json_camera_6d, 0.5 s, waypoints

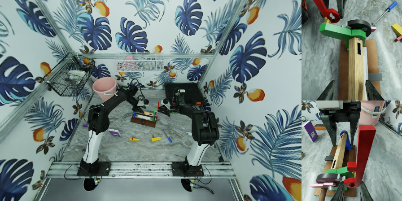R 73 75 822, -92 6 39, 22 -75 63, 25. L -60 79 830, 61 59 52, -23 76 -61, 48. Camera 808, 0 -63 -78
{"right": {"position": [0.073, 0.075, 0.822], "rotation": [-0.333, -0.664, -0.670, 0.217, -0.745, 0.630], "gripper": 0.025}, "left": {"position": [-0.060, 0.079, 0.830], "rotation": [0.755, -0.255, -0.604, -0.227, 0.762, -0.606], "gripper": 0.048}}

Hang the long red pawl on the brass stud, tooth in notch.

{"right": {"position": [0.080, 0.070, 0.826], "rotation": [-0.347, -0.661, -0.665, 0.244, -0.749, 0.617], "gripper": 0.000}, "left": {"position": [-0.054, 0.100, 0.837], "rotation": [0.774, -0.259, -0.578, -0.236, 0.728, -0.643], "gripper": 0.049}}
